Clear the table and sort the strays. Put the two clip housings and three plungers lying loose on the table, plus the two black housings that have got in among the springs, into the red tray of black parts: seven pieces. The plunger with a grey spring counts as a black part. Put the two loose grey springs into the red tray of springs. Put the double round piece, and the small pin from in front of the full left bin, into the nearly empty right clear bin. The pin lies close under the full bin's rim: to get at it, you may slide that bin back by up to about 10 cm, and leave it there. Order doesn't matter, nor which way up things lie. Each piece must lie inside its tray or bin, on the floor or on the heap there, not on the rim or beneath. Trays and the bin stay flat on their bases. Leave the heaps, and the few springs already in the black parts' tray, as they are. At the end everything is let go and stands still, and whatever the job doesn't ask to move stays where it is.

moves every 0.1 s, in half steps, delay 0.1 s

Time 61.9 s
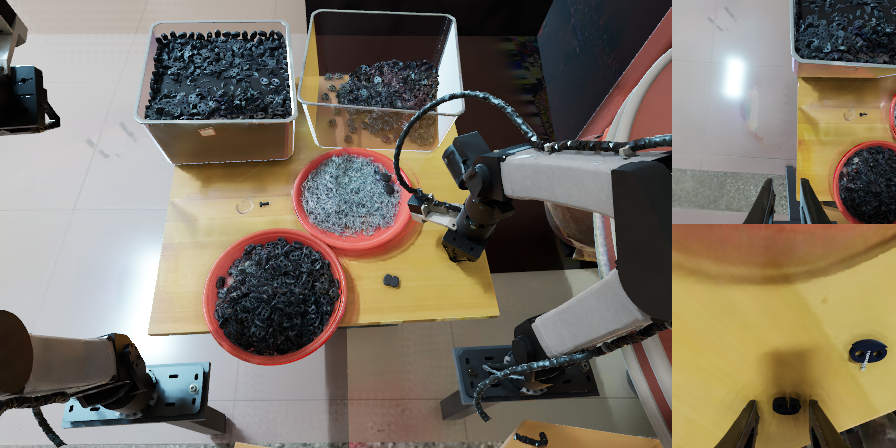C560 R556680337499600501554499584035 L409604344498588547600498508020

R502512498496500498495
R502510500498500498495
R502510500498500498495
R504510498498500498495
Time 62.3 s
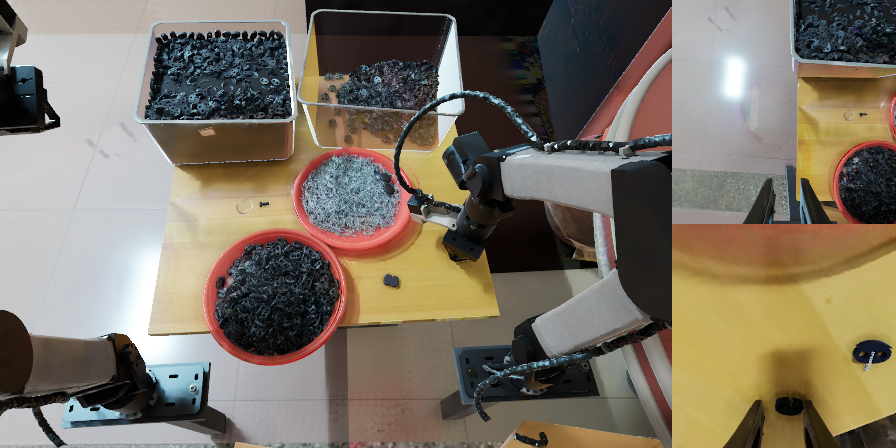C560 R556680337499600501554500584028 L409604344498588547600498508020

R504508498498500498495
R504506498498500498495
R504506498498500498495
R504498498498500498495
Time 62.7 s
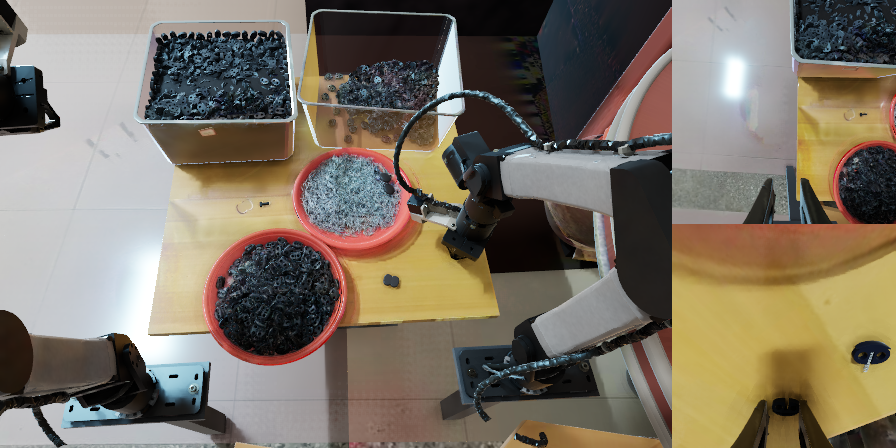C560 R556680337499600501553500585022 L409604344498588547600498508020

R504488496498500498495
R502466498498500498495
R502442500498500498495
R500422502500500500495
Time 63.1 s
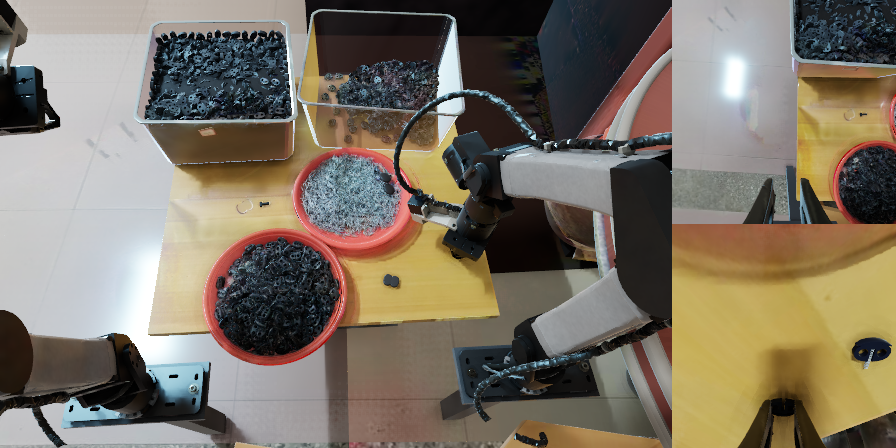C560 R556679337500600500553500585017 L409604344498588547600498508020

R498412502502500502495
R500426494500500502508
R501442488
R501462486
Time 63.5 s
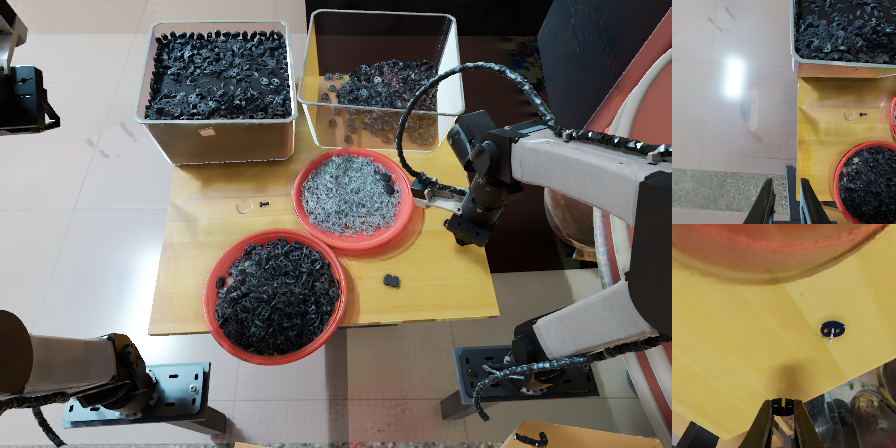C560 R556670338500600501554499584017 L409604344498588547600498508020

R499472490
R498474496
R496474500
R496474502
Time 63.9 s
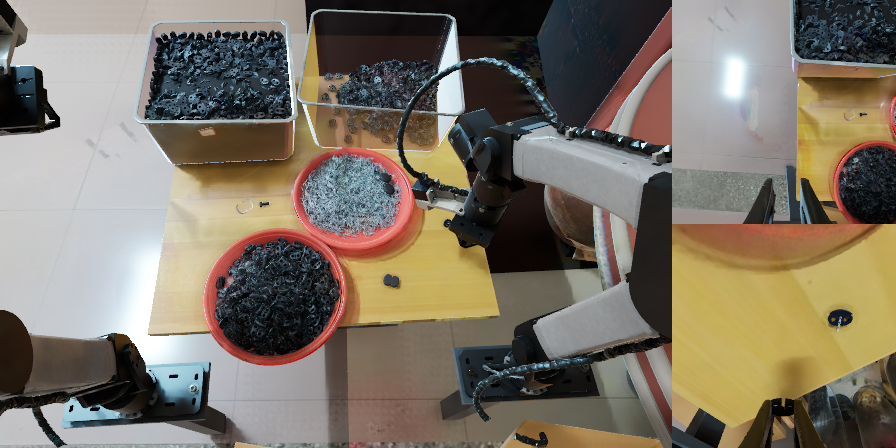C560 R557669337501600498554501584017 L409604344498588547600498508020

R496474504
R496478504
R496488500
R498496496
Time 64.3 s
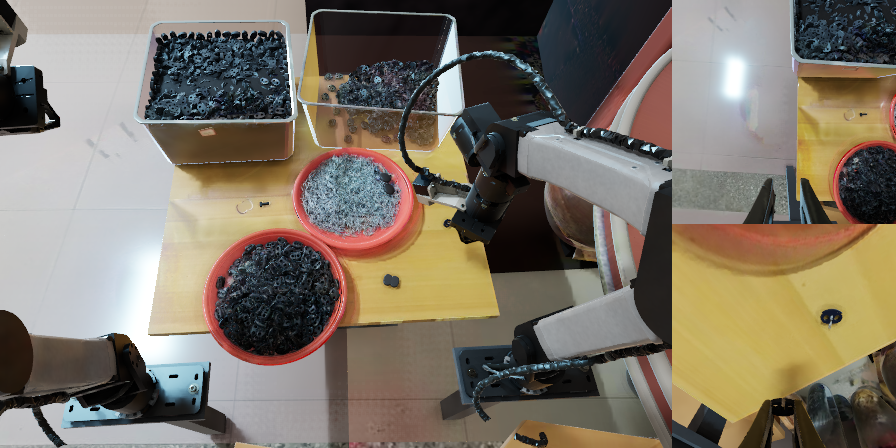C560 R556666337501600500554499584017 L409604344498588547600498508020

hold
hold
hold
hold
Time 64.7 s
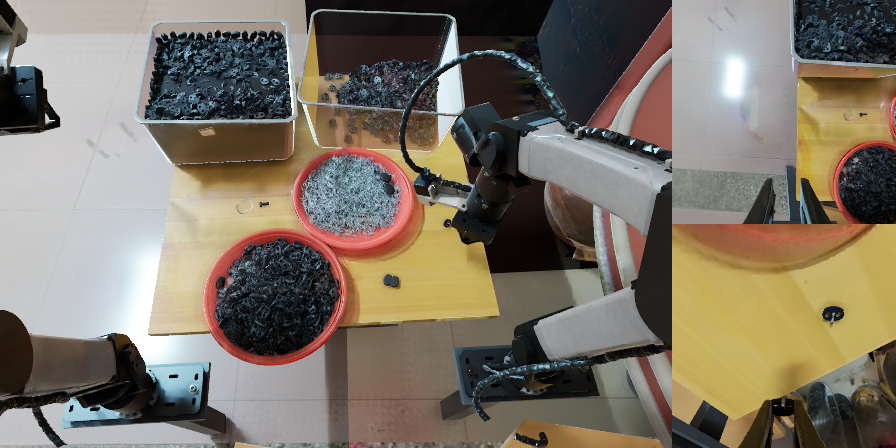C560 R557666337501600500554500584017 L409604344498588547600498508020

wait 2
R478496495
R457492490
R415488480
R384486472
R362490463498508500500
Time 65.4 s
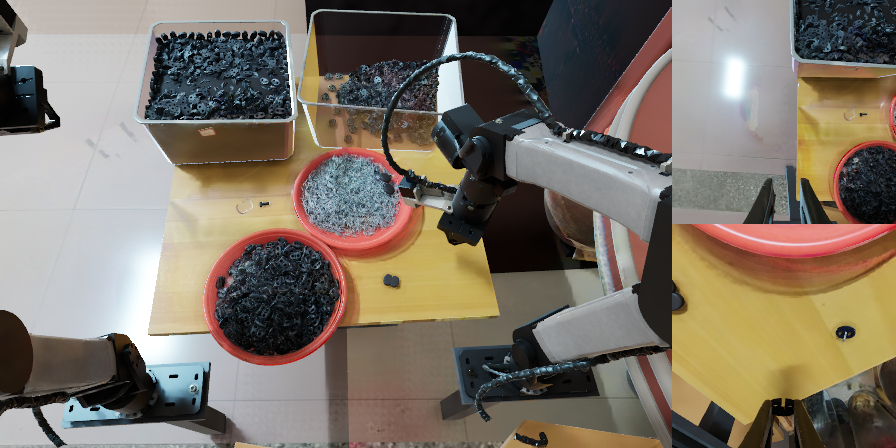C560 R548663335500600502549499587017 L409604344498588547600498508020

R358500459496514498500
R358506457494520496500
R358510459496522496500
R358514461498522496500
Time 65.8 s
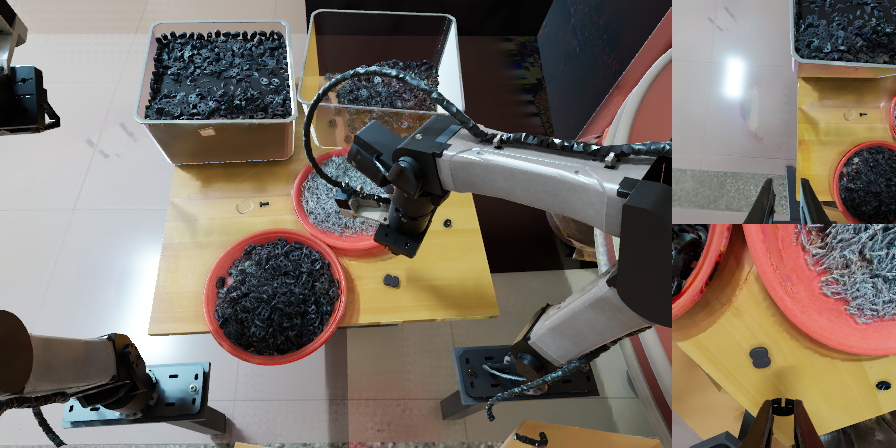C560 R522661329498600502546499589017 L409604344498588547600498508020

R358518461498520496500
R360528461498518494500
R360536463498516494500
R382546468498516494500
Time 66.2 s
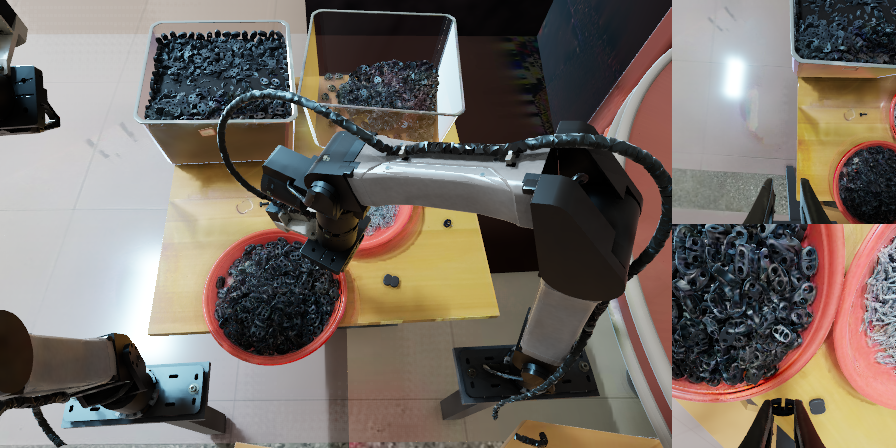C560 R496662322497600501548500588017 L409604344498588547600498508020

R407552473498514492500
R443548481498512492500
R463542488500510492500
R486532493500508494500
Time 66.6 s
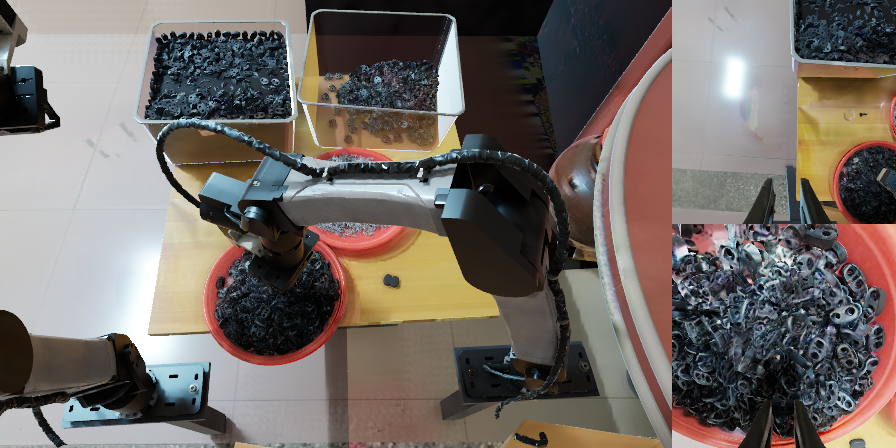C560 R480668318498600500551501586017 L409604344498588547600498508020

R496526496500508494500
R500522500500506494516
R500522500500504494516
R502522500500504494509
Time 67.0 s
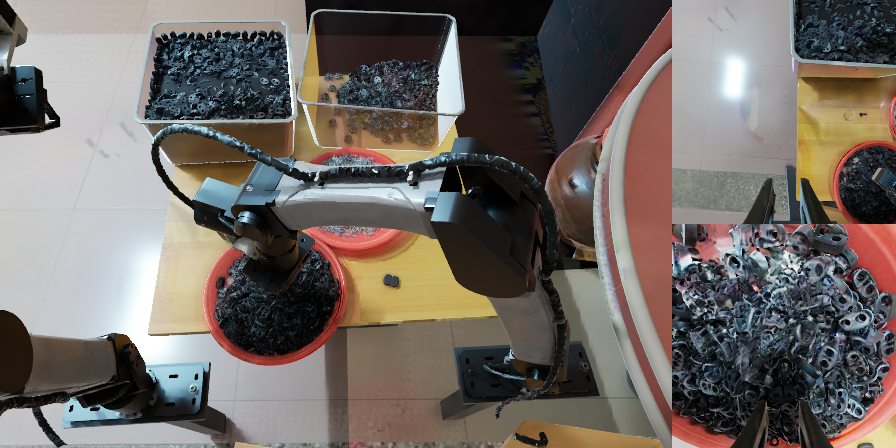C560 R479668317498600500552501585027 L409604344498588547600498508020

R502524500500504494500
R502520500
R502512500
hold
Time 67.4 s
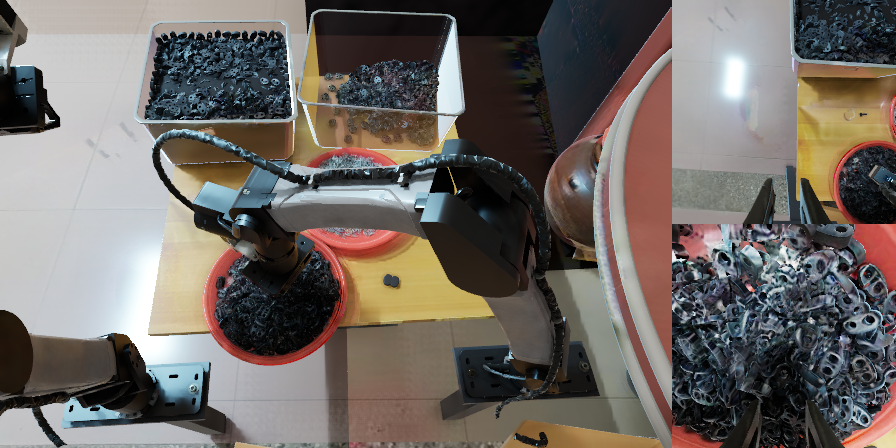C560 R479671317500600499554500584032 L409604344498588547600498508020

hold
hold
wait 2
R510472507502498504506
R523444515504498508506
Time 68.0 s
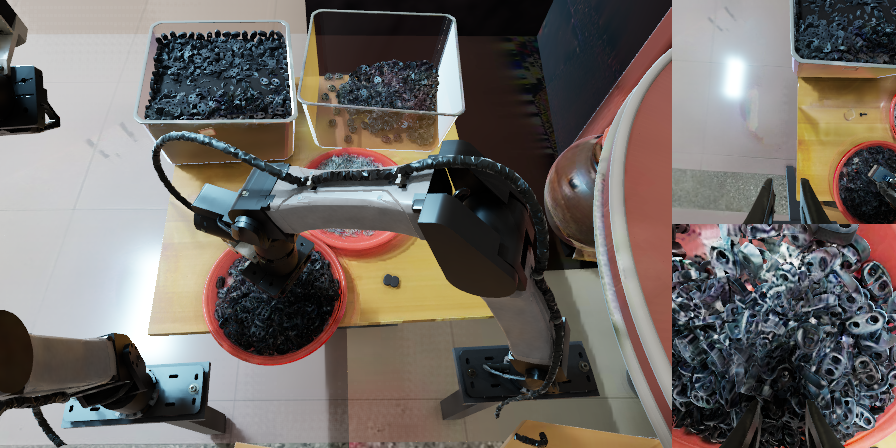C560 R479671317501600499554500584033 L409604344498588547600498508020

R566426537505496510500
R609414555507492512500
R646436573504492506500
R656466578504490502500
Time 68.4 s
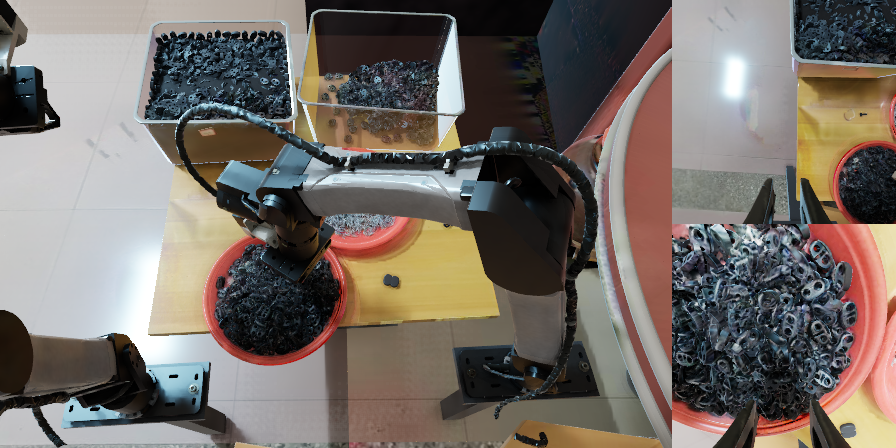C560 R489663322497600501554501584037 L409604344498588547600498508020

R656496572502486496500
R654512568500482494500
R650514569500480496500
R648516569500480498500
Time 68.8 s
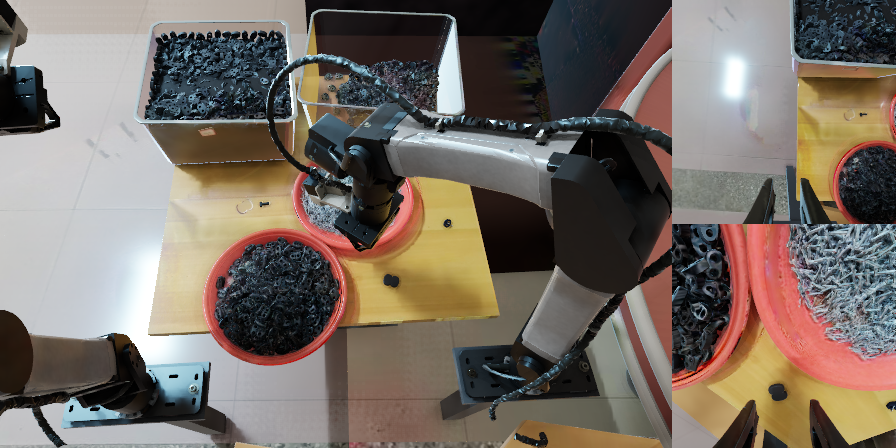C560 R515662335500600500555500583037 L409604344498588547600498508020

R646520567502478500500
R646526567502476502500
R625532558504474502500
R605534551506474504500
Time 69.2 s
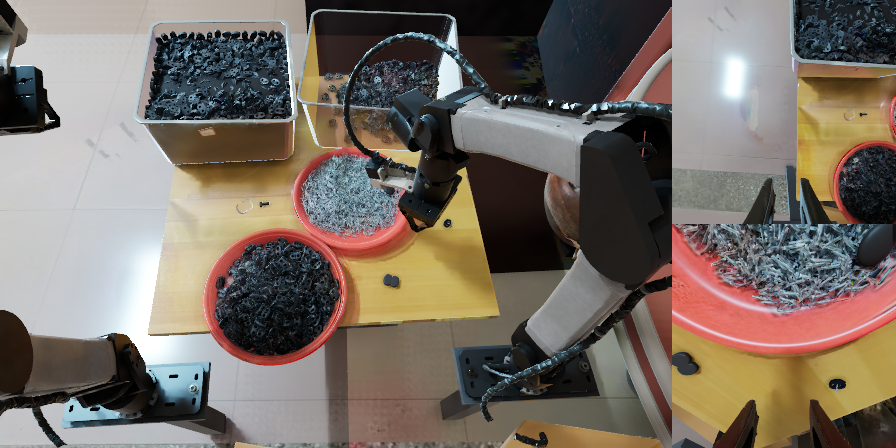C560 R540667346501600497555502584037 L409604344498588547600498508020

R568530535506476502500
R543528522504478502500
R520522509502482500500
R512518497498488500500
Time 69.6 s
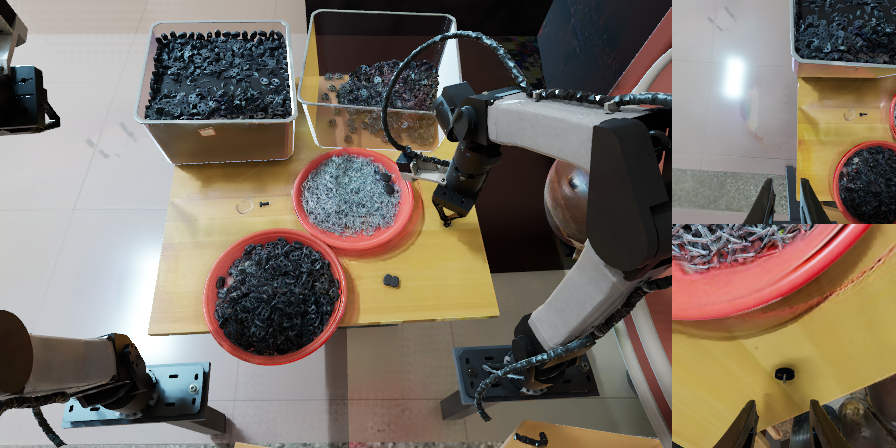C560 R552671353500600501549499587037 L409604344498588547600498508020

R510512494498492498500
R510510492
R511510489
R511510489
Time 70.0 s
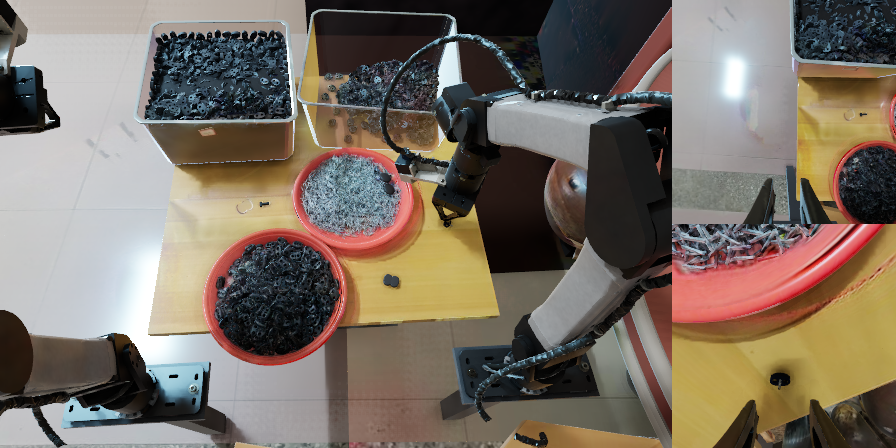C560 R552671354500600502546498589037 L409604344498588547600498508020

R510508492
R506504496
R504502496
hold
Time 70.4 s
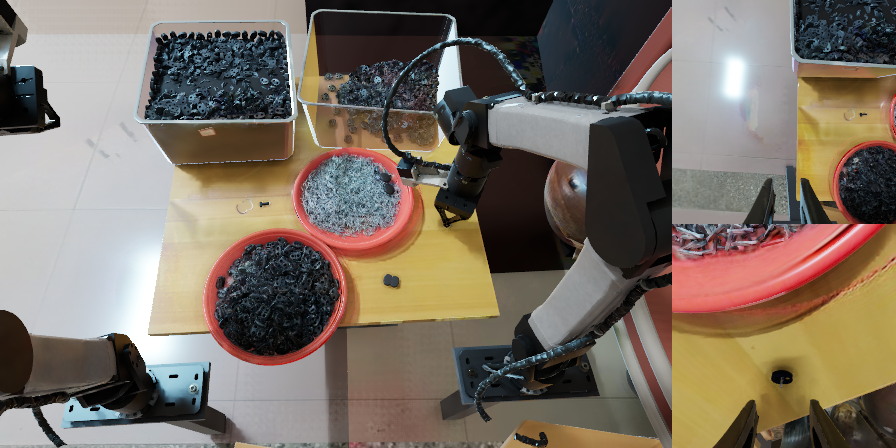C560 R553672353501600501545499589037 L409604344498588547600498508020

hold
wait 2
R500512498500516502500
R500524496500530502500
R500534496500536502500
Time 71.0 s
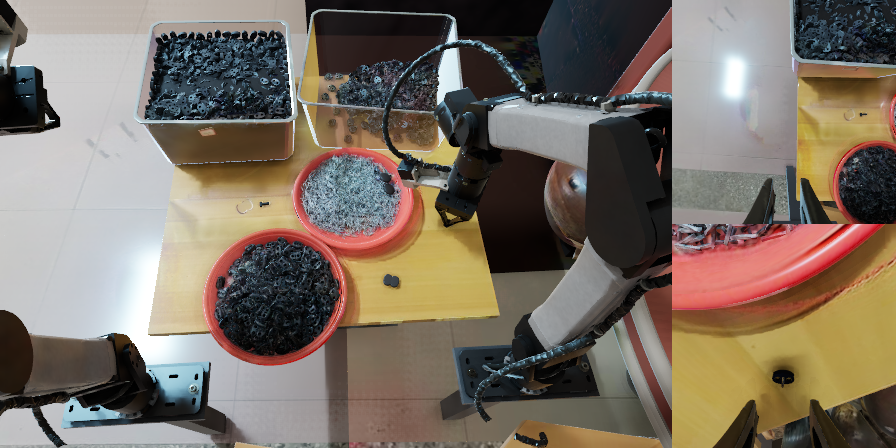C560 R553673352501600500547499589037 L409604344498588547600498508020

R496536500500538502500
R494530506502528502500
R494524508502522502500
R494516508504514502500
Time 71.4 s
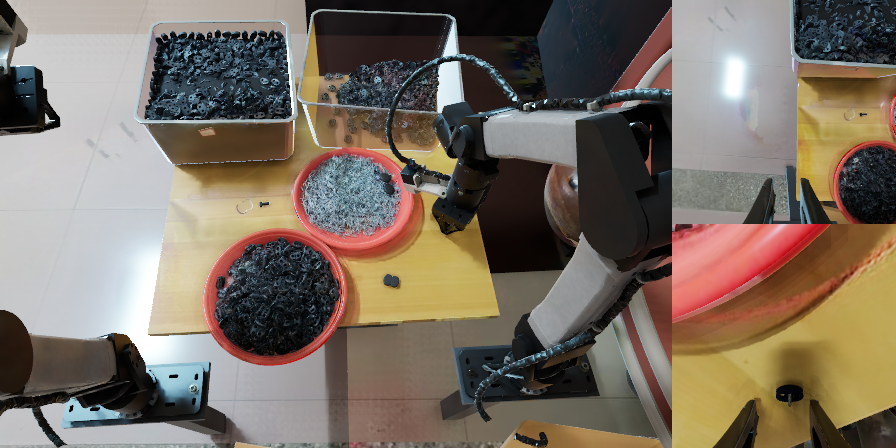C560 R554679351501600499558500581037 L409604344498588547600498508020

R494514506504510502500
R494512506502506502500
R496514504
R496514502502504502495
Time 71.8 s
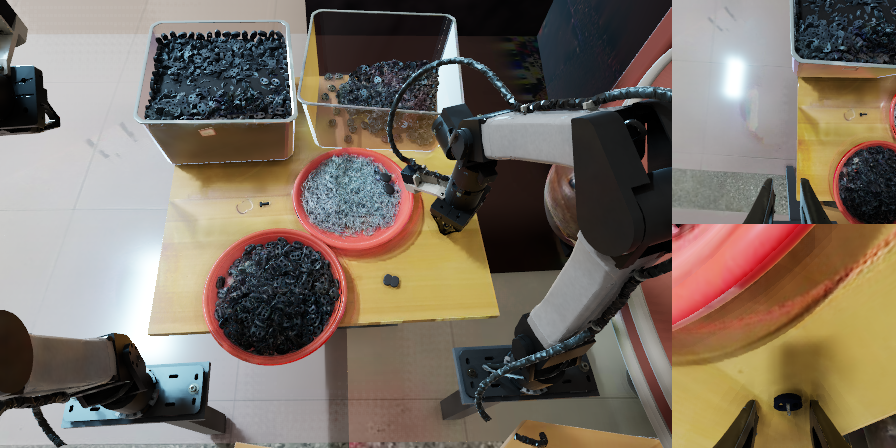C560 R554680351501600499561500579037 L409604344498588547600498508020

R496512502502504502495
R496512502500504502495
R496512502500504502495
R498512502500504502495
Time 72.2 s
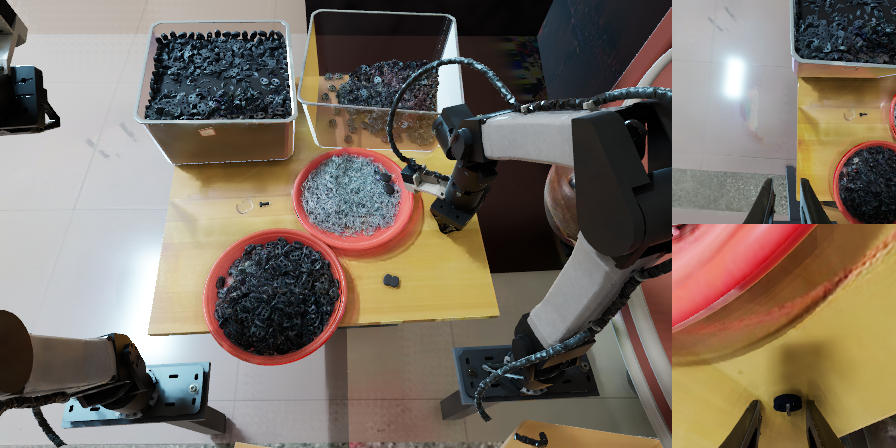C560 R553680351501600499561500579032 L409604344498588547600498508020

R498510500500504500495
R498510500500504500495
R498510500500504500495
R498508500500502500495
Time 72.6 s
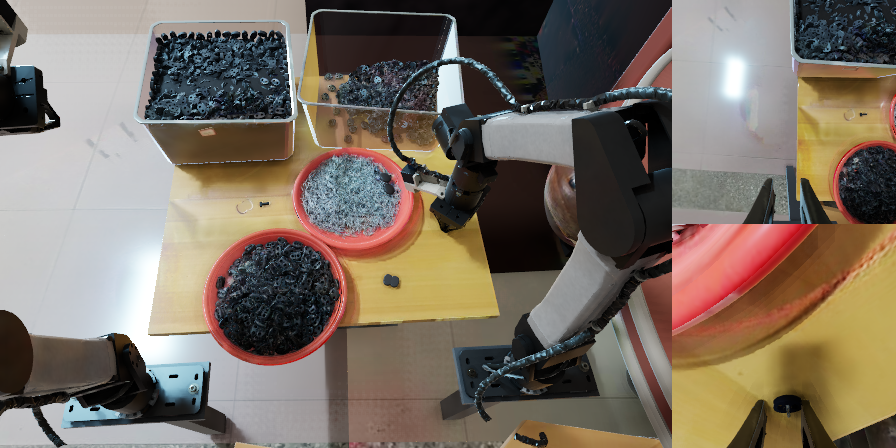C560 R553680351500600500562500579025 L409604344498588547600498508020

R498508500500502500495
R500500500500502500495
R500492500500502500495
R500468498498500500495
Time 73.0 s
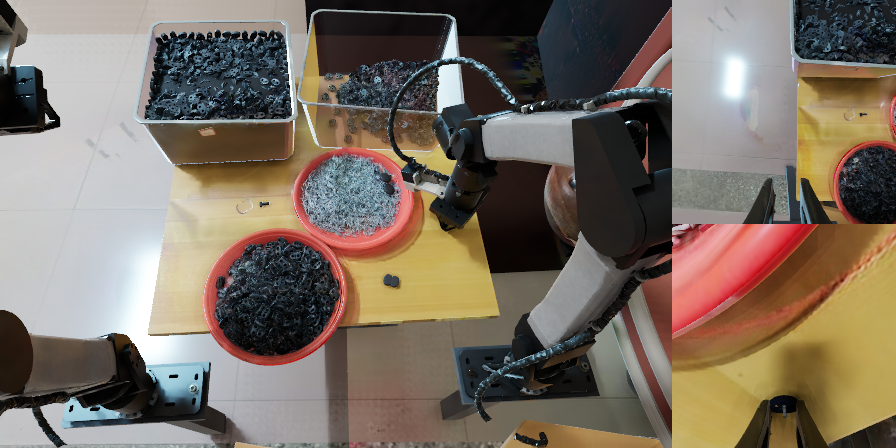C560 R553680351500600500562500578019 L409604344498588547600498508020

R500444500500500500495
R500424502500500500495
R498410508504500500495
R498416506504500502495
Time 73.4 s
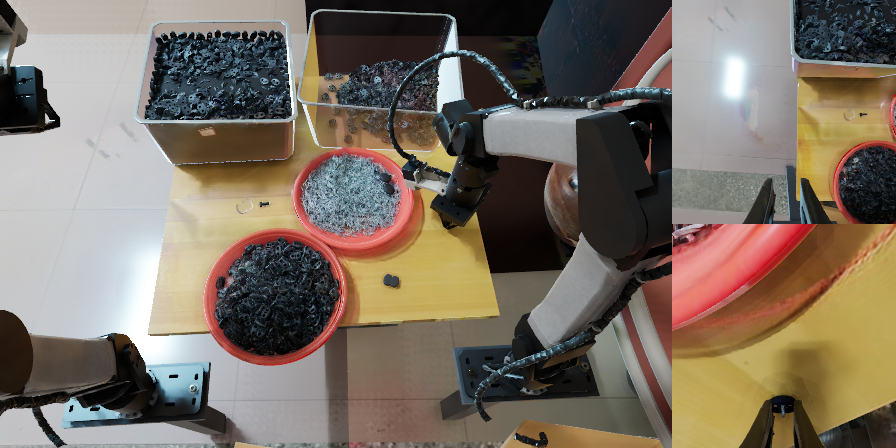C560 R553676351501600498562501578016 L409604344498588547600498508020

R500430500504500500508
R502450494
R502460496
R500464502
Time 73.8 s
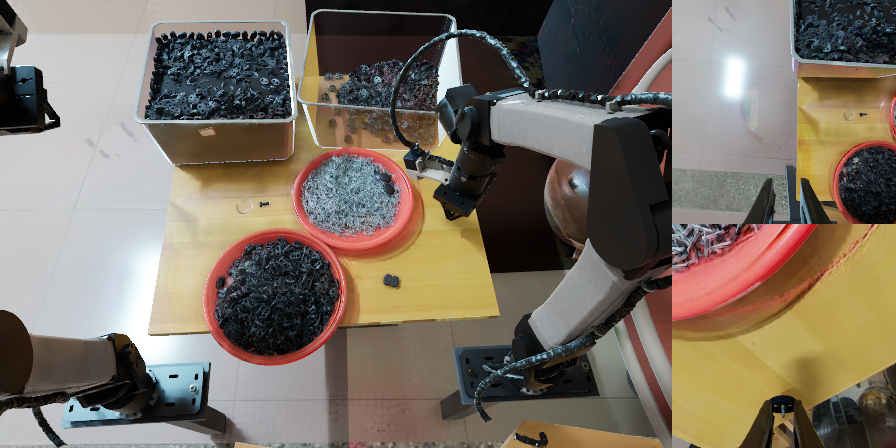C560 R553671351501600498562501578016 L409604344498588547600498508020

R498464506
R496464508506500502500
R496464508506500502500
R496468508506500502500
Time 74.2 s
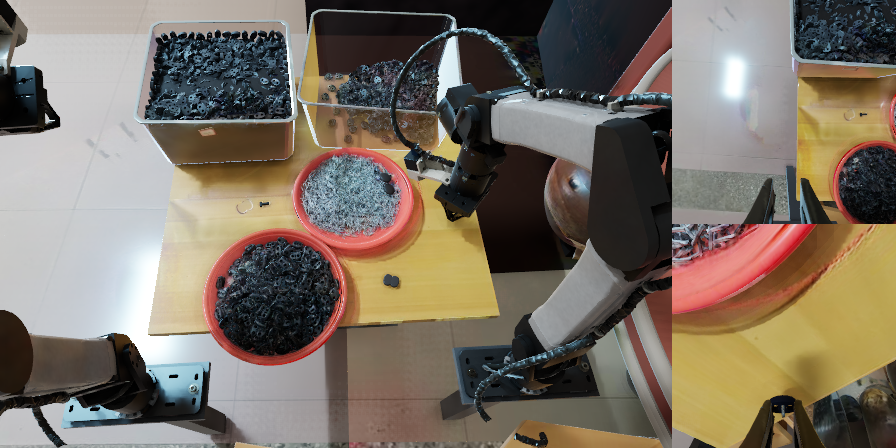C560 R553669351501600498562501578016 L409604344498588547600498508020

R498482502
R500494498
hold
hold
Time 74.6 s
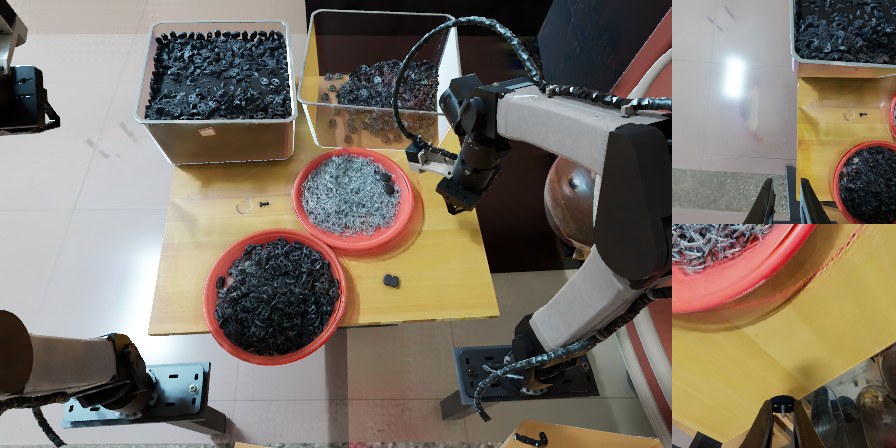C560 R553666351500600500562500578016 L409604344498588547600498508020

hold
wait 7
R478498493
R457492486
R414488470
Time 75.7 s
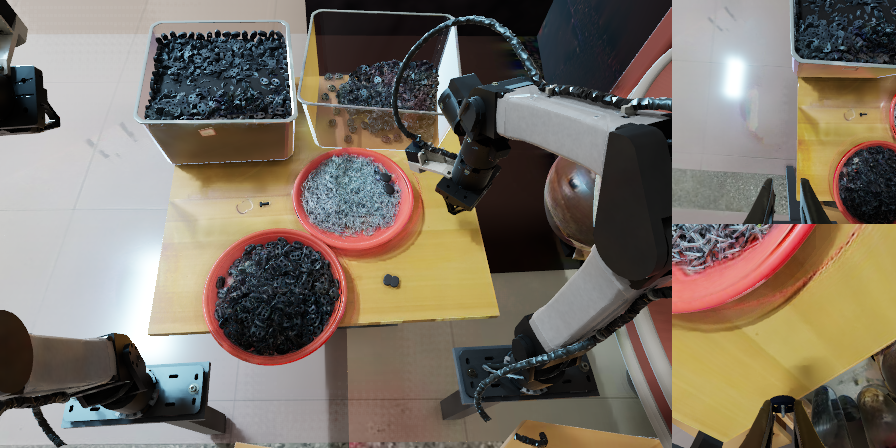C560 R552666351500600500562500578016 L409604344498588547600498508020

R384486456
R363490445
R359496441496510498500
R359504439494514498500
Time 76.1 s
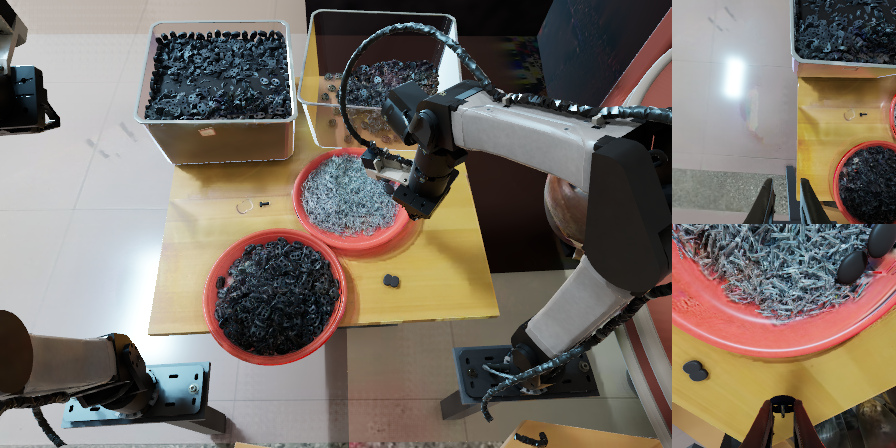C560 R531662345499600503558498582016 L409604344498588547600498508020

R361506439494516496500
R361510439496516496500
R359512439496514496500
R363524439496514496500
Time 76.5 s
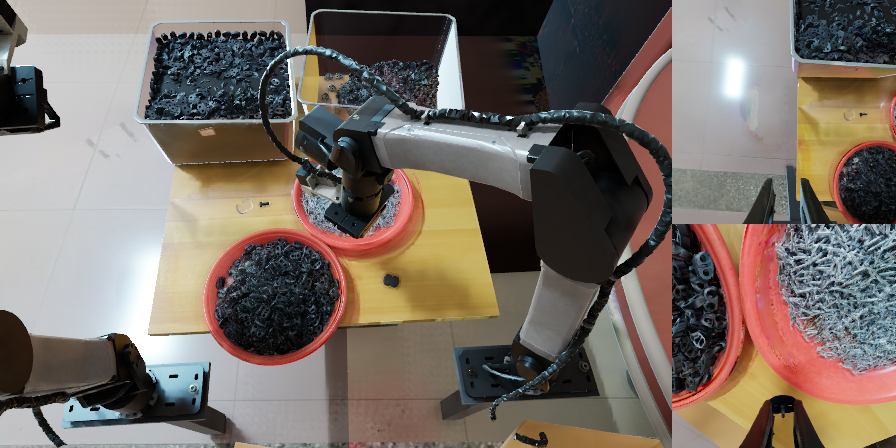C560 R505662336498600502558499582016 L409604344498588547600498508020

R365530441496514496500
R387540448496512494500
R406546457496512494500
R442542469496510494500
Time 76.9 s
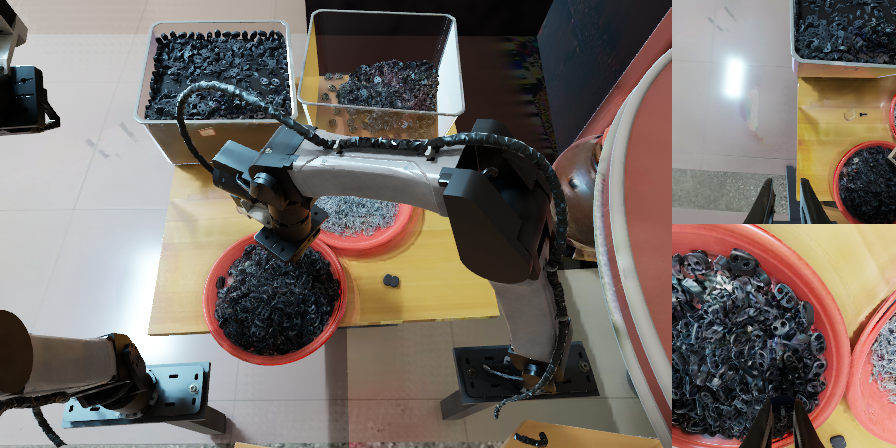C560 R481666328497600502559500580016 L409604344498588547600498508020

R467536478496508494500
R489524487496506494500
R497516490496504496500
R502514492496502496517
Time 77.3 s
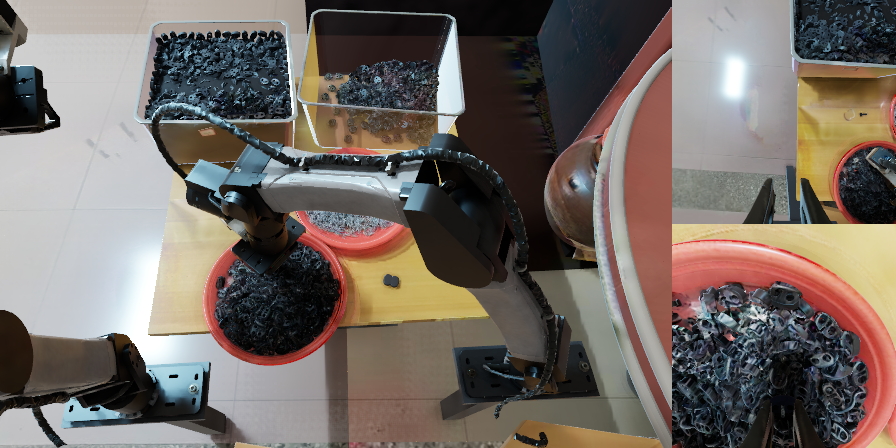C560 R474670325498600501562500578016 L409604344498588547600498508020

R504514492496500496516
R504514492496500496510
R504514492
R504512494
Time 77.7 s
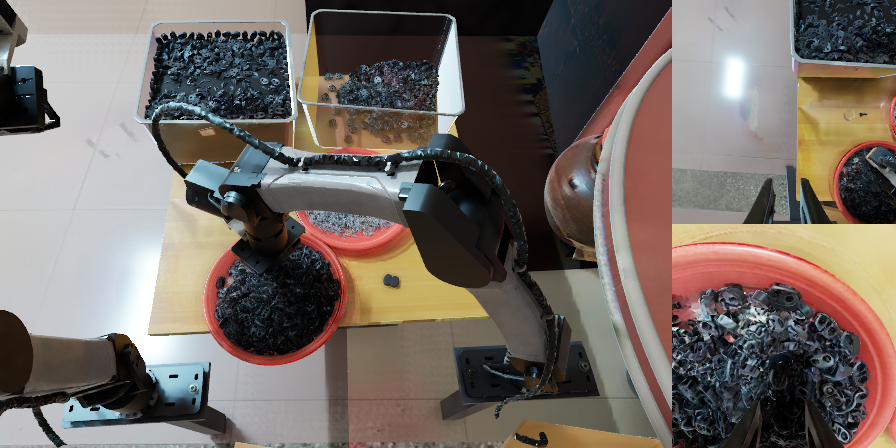C560 R474670325498600501563500578032 L409604344498588547600498508020

R504510494
R502504494
R500502496
hold
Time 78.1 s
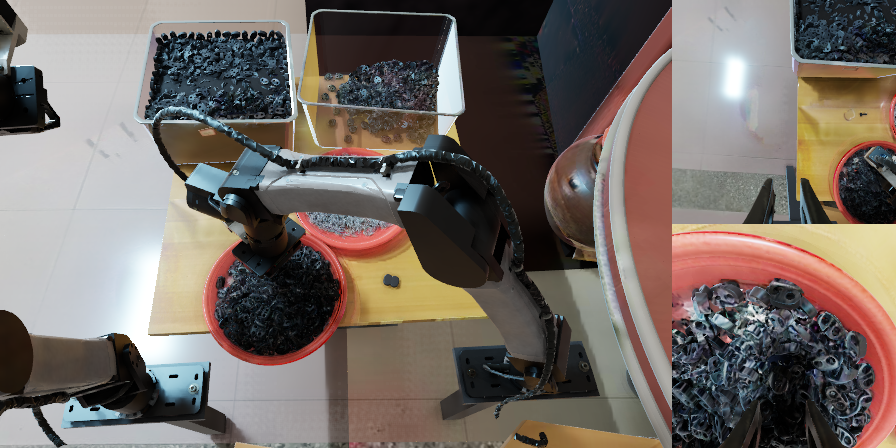C560 R475671325500600500563500578032 L409604344498588547600498508020

hold
hold
hold
R508480508506508498512
R515458517510518499512
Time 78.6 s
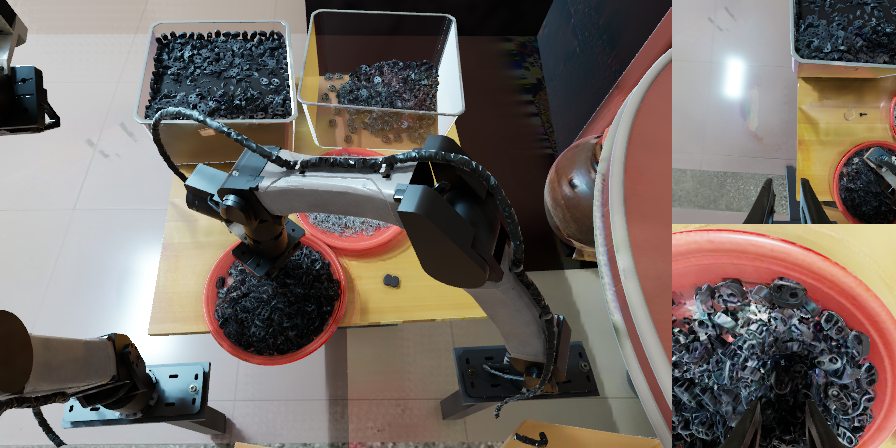C560 R475671324500600500563500578035 L409604344498588547600498508020

R534444540524548499507
R549430564540572502500
R579432594552592501500
R606444619558604499500
